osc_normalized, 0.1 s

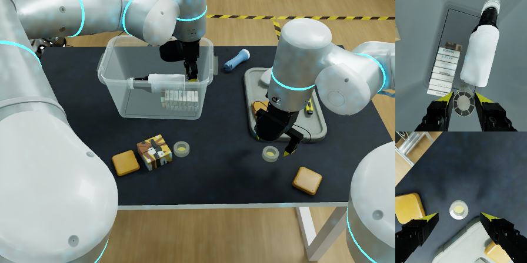R 631 -195 51, 0 0 -100, 71 70 0, 81. L 896 38 81, 8 -1 -100, 98 20 8, 39. Camera 53 44 795, 65 -2 -76, -2 -100 1

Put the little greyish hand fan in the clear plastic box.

[0.000, 0.000, 0.000, 0.000, 0.000, 0.000, -1.00, 0.004, -0.001, 0.004, -0.001, -0.012, -0.001, -0.24]
